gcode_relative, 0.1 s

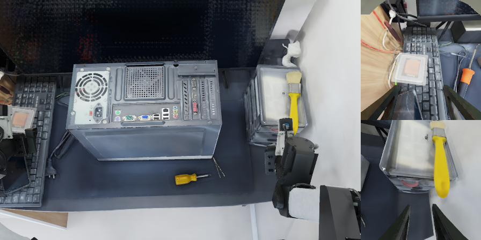R 291 -312 134, 69 -22 -69, -7 -97 24, 42. L 369 429 90, 73 1 -69, -1 -100 -2, 87. Camera 43 -28 952, 38 -1 -93, -2 -100 0

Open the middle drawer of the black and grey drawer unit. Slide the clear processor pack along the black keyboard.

T1 G91 G1 X0.8 Y0.1 Z-2.0 A-0.1 B-0.5 C0.1 S42.5
T2 G91 G1 X0.6 Y1.2 Z-2.8 A0.0 B0.0 C0.0 S86.8
